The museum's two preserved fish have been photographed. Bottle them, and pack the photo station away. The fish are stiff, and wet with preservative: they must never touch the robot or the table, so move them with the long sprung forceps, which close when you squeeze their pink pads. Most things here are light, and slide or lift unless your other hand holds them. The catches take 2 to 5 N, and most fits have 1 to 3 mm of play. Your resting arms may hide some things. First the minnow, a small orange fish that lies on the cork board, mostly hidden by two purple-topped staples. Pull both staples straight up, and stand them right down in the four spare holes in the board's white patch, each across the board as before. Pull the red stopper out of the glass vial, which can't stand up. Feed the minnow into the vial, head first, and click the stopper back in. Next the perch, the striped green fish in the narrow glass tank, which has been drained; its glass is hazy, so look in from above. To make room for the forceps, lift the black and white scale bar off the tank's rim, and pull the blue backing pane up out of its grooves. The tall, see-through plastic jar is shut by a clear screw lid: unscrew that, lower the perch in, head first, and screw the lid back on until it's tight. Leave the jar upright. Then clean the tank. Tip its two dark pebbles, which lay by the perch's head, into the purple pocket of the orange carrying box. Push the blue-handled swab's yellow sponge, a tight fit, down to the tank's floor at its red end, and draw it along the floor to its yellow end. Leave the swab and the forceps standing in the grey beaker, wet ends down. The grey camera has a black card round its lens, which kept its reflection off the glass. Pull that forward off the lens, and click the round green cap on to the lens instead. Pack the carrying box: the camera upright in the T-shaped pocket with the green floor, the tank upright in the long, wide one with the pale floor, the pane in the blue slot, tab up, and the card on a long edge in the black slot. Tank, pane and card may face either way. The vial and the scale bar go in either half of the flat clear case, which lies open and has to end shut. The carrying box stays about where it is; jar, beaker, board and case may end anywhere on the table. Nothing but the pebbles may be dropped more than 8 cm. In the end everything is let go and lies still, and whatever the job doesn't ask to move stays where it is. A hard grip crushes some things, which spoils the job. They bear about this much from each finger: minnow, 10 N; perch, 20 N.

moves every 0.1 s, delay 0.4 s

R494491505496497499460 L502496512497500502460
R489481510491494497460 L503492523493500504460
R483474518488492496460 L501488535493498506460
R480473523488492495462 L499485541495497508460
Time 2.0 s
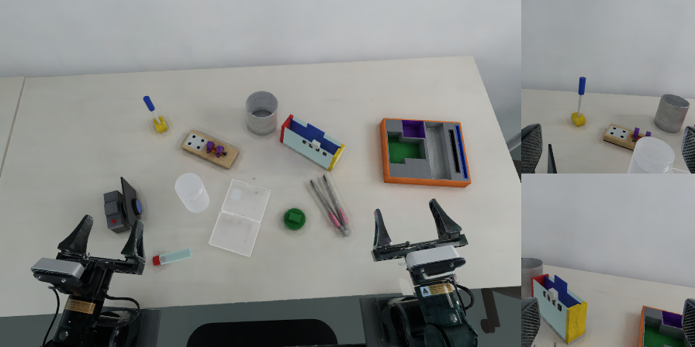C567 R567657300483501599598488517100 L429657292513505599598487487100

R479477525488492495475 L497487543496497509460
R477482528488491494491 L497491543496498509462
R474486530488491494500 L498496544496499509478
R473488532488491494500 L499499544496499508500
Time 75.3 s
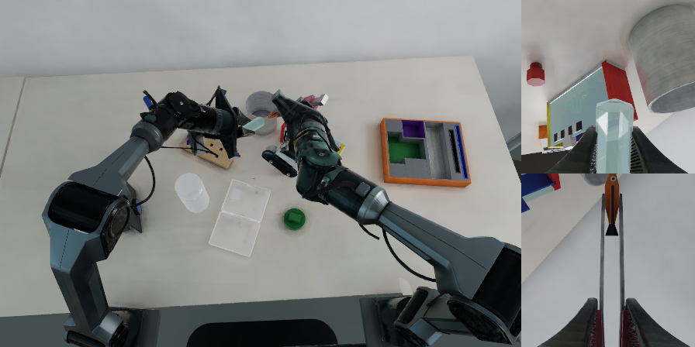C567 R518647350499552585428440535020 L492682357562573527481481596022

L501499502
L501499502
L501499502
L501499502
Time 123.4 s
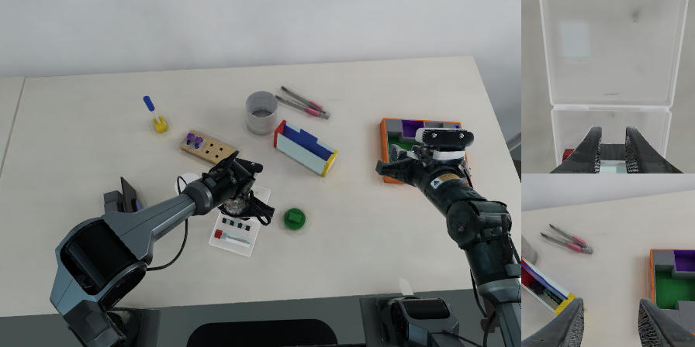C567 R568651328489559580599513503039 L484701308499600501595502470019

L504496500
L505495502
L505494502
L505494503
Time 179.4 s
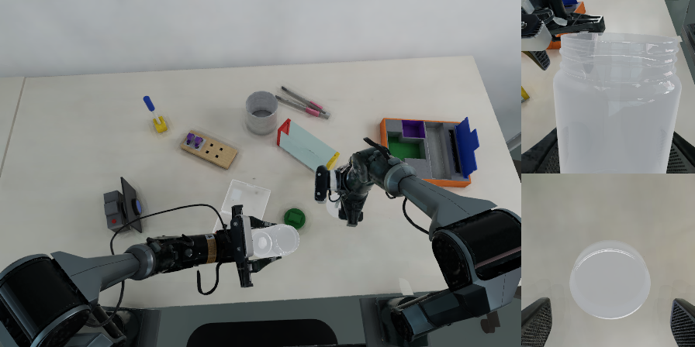C567 R550703319498600500513500599077 L506685290588542519513517402063

R489476544505506517500
R489483541504505515500
R489489542504504515500
R489492544505504515500
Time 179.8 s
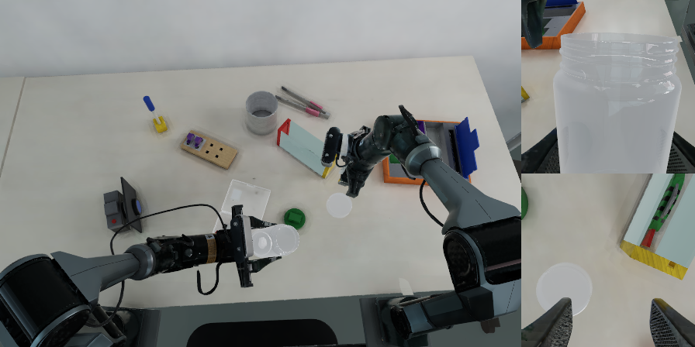C567 R547688334480598509528497596055 L506685290588542519513517402063

R489494545505503514500
R489498545506503514500
R489501545506503514500
R489503545506503513500
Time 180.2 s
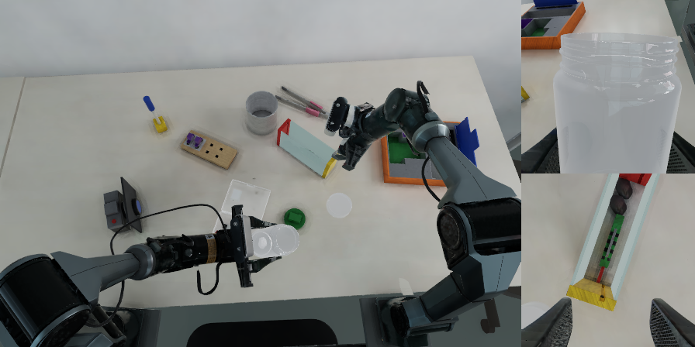C567 R544684348465593515536499593055 L506685290588542519513517402063

R489505546507504513500
R490506547508504513500
R490507546508504512500
R491509545509505512500
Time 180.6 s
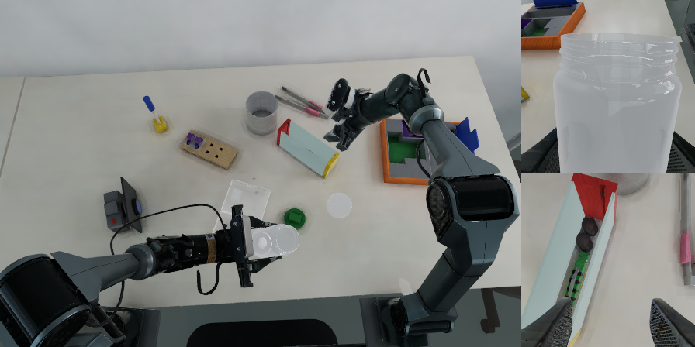C567 R540686361453586518539502592055 L506685290588542519513517402063

R491510543509505511500
R492509540508505510500
R494505532507504508500
R496503526506503507500
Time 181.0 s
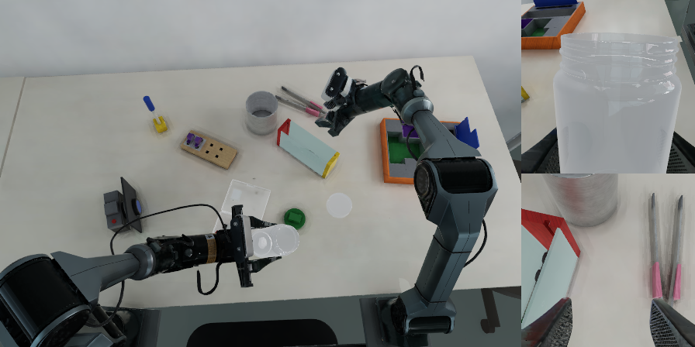C567 R536692374443579525543503590055 L506685290588542519513517402063

R497502522506502506500
R498502519506502505500
R498501517505502504500
R499499515505502503500
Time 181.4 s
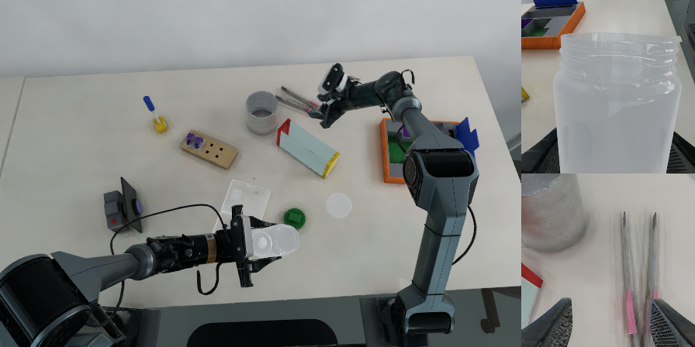C567 R533698385437571531547503588055 L506685290588542519513517402063

R499498514504502503500
R499497513504502503500
R499497513504501503500
R499497512505501503500
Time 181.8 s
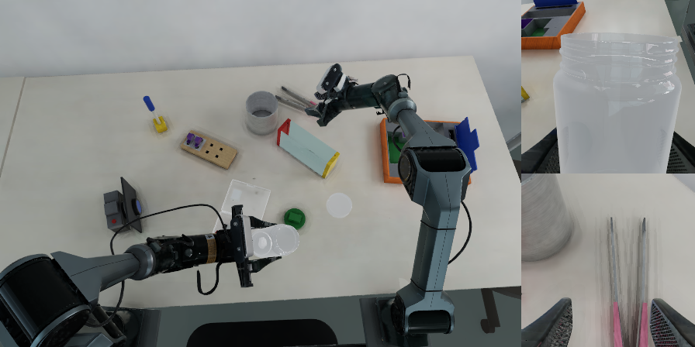C567 R532702389435568534549503587055 L506685290588542519513517402063

R500495510504501502500
R500493508504501502500
R501492507503501501500
R501491507503501501500
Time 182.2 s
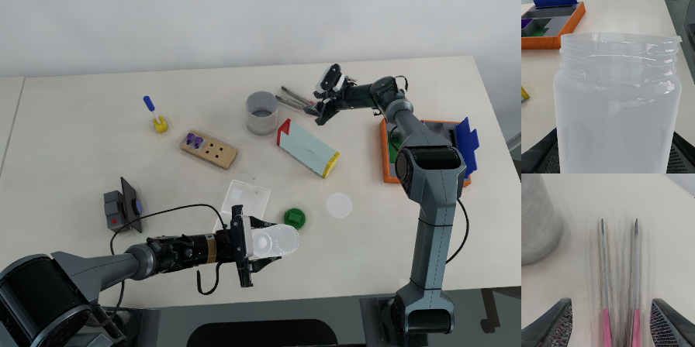C567 R532704391434566536550503587055 L506685290588542519513517402063

R501491506503501501500
R501492506503501501500
R501493505
R500494504
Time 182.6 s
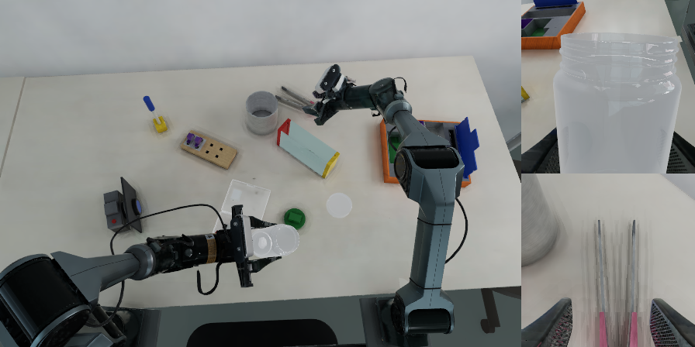C567 R532705392434565537550502586055 L506685290588542519513517402063

R500496502
R500498501
hold
hold
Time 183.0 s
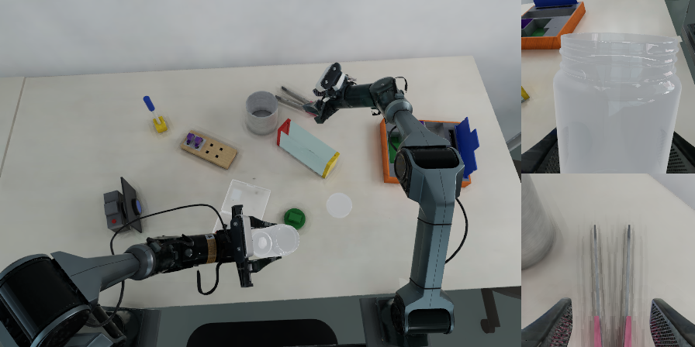C567 R532703393434564538551501586055 L506685290588542519513517402063

R500507500
R500513500
R500515500
R500519498
R500519497
R500518497
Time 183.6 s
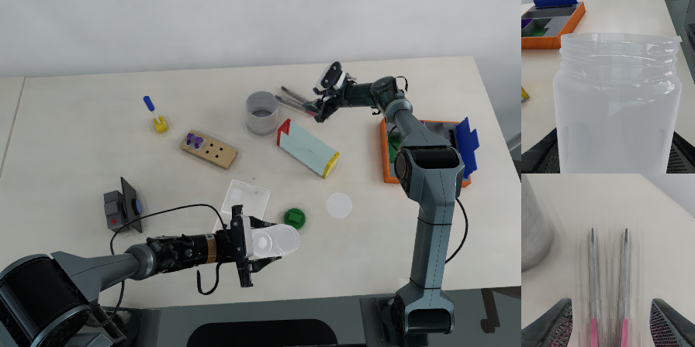C567 R532703394433563540551500586055 L506685290588542519513517402063

R500515496
R500515496
R500515496
R500516496
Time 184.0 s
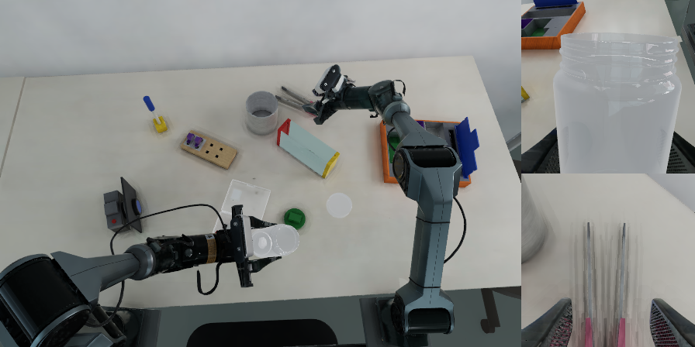C567 R532706395433563540551499586055 L506685290588542519513517402063

R500516496
R500514496
R500511496
R500508496
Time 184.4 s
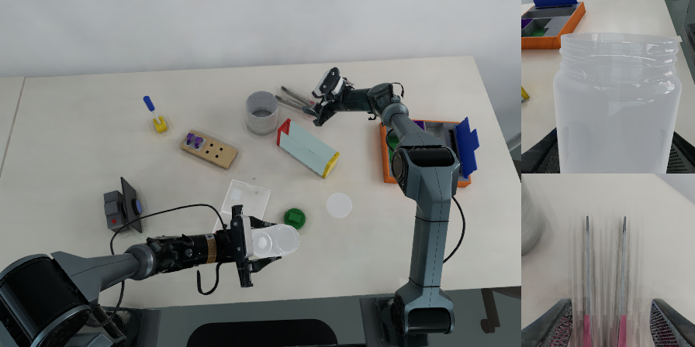C567 R532709395433563540551499586055 L506685290588542519513517402063

R500507496
R500507496498500500468
R500507497498500500468
R500505497498500500482
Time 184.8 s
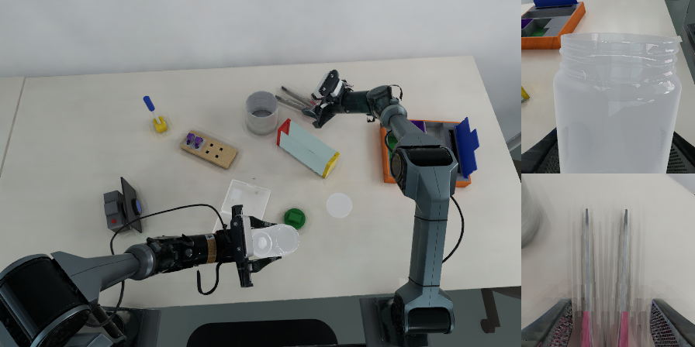C567 R532711395433563540551499586055 L506685290588542519513517402063

R500503498
R500503498
R500503498
R500503498
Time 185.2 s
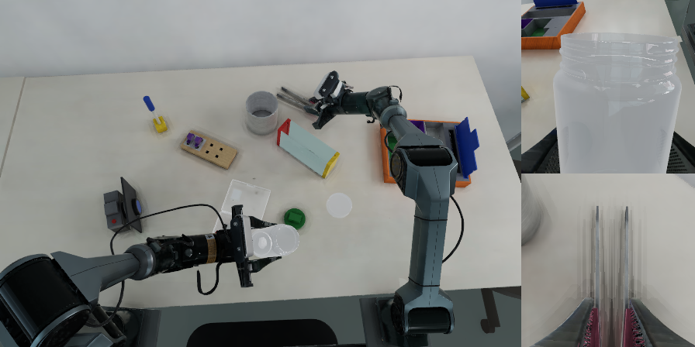C567 R532712394433563540551500586025 L506685290588542519513517402063

R500502499
R500502499
R500502499
R500502499
R500502499
R500502499
R500502499
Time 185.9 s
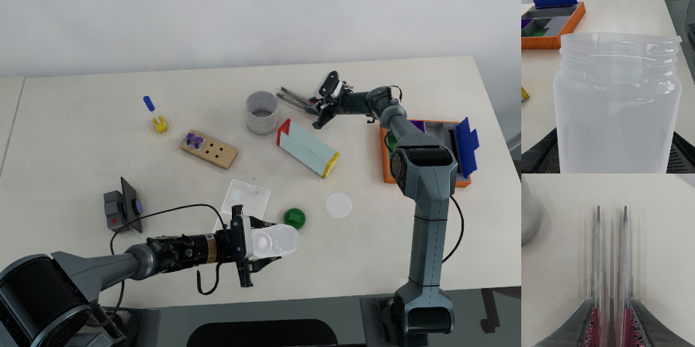C567 R532712394433563540552500586024 L506685290589542519513517402063

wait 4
R500491499
R500481498
R500470497498502502500
R500459497497504504500
R500453498494509507500
R500449499492514510500
R500452497490516511500
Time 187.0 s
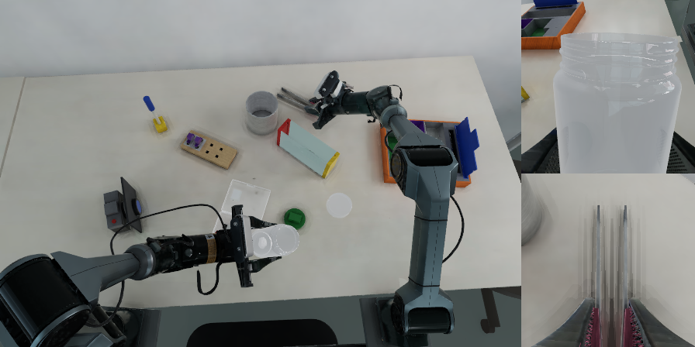C567 R532712393434565538551502586024 L506685290589542519513517402063

R500456496489517512500
R500459495488517512500
R500460495488517512500
R500460495489517512500
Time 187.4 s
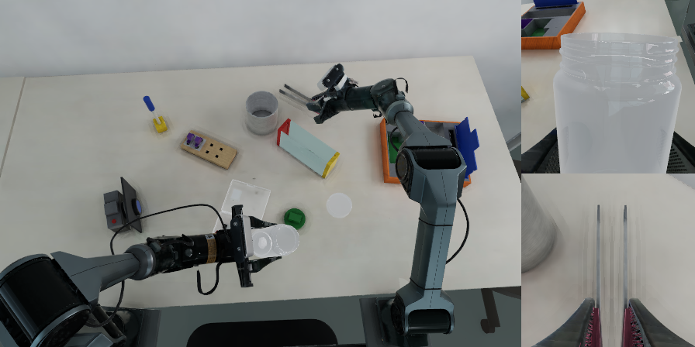C567 R533704391434566537559514579024 L506685290589542519513517402063

R500461494489517512500
R500462494490517512500
R501462494489517512500
R501463493489517512500
